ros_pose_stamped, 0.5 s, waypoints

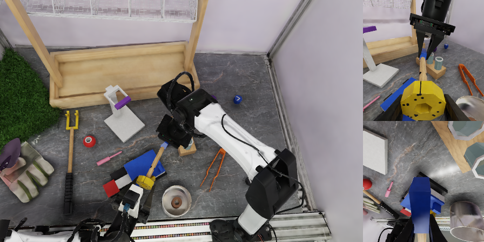R 272 -56 137, -6 29 -95, -47 -85 -23, 17. L 138 13 150, 88 -45 -14, -45 -89 1, 48. Camera 5 -6 865, 42 -13 -90, -6 -99 11
right_pose: {position: {x: 0.2723, y: -0.0558, z: 0.1369}, orientation: {x: -0.960, y: 0.235, z: 0.067, w: 0.137}}
right_gripper: {position: 0.0173}
left_pose: {position: {x: 0.1375, y: 0.0133, z: 0.1495}, orientation: {x: 0.735, y: -0.174, z: 0.637, w: 0.155}}
left_gripper: {position: 0.0478}

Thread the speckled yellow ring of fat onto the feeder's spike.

right_pose: {position: {x: 0.2808, y: -0.0620, z: 0.1352}, orientation: {x: -0.963, y: 0.234, z: 0.043, w: 0.127}}
right_gripper: {position: 0.0000}
left_pose: {position: {x: 0.1356, y: 0.0142, z: 0.1476}, orientation: {x: 0.737, y: -0.174, z: 0.635, w: 0.152}}
left_gripper: {position: 0.0422}
